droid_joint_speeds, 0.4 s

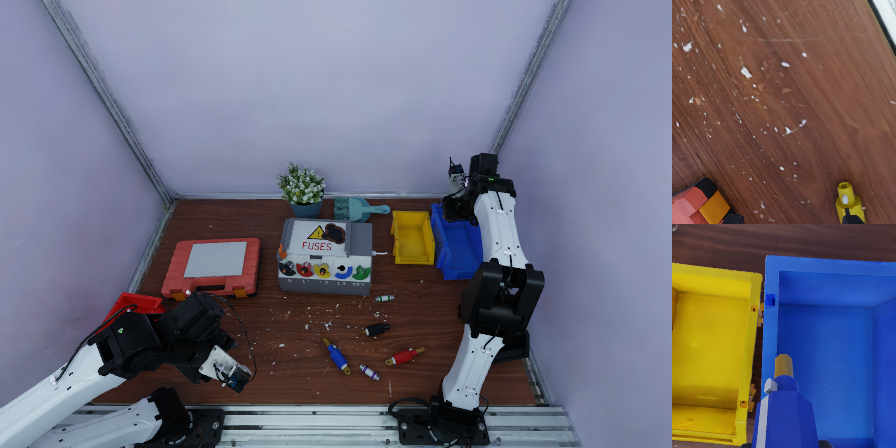R joints -11 114 113 -58 -5 -16, 486 -392 202, 51 -1 -86, 7 -100 5, 26. L joints -49 50 54 -75 1 74, 109 176 170, 22 -27 -94, -80 50 -33, 43. Camera -117 -69 877, 64 1 -77, 0 -100 -1

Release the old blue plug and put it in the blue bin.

[-0.24, 0.13, 0.02, 0.13, -0.16, -0.09, 0.84, 0.00, 0.00, 0.00, 0.00, 0.00, 0.00, 0.52]
